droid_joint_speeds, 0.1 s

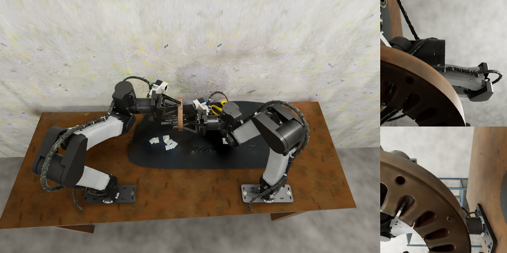R joints 34 105 32 72 -57 89, 239 22 156, -2 100 0, 1 0 -100, 52. L joints -22 81 38 42 68 -91, 251 41 253, 0 -100 -1, 3 -1 100, 29. Camera -195 11 894, 49 -2 -87, -1 -100 2

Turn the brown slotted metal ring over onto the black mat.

[0.00, -0.01, 0.00, -0.01, 0.01, 0.00, 0.44, 0.00, 0.00, 0.00, 0.00, 0.00, 0.00, 1.00]
